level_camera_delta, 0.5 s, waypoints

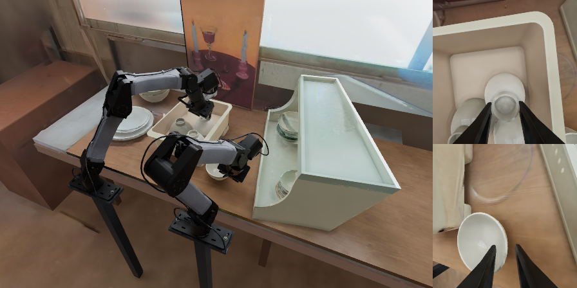R 46 785 694, -8 84 54, 86 33 -40, 34. L -61 714 957, 18 92 35, 85 4 -53, 45. Camera 850, -1 68 73, 100 1 0

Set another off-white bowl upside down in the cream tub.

R503505509503501498501 L507504496502498494455
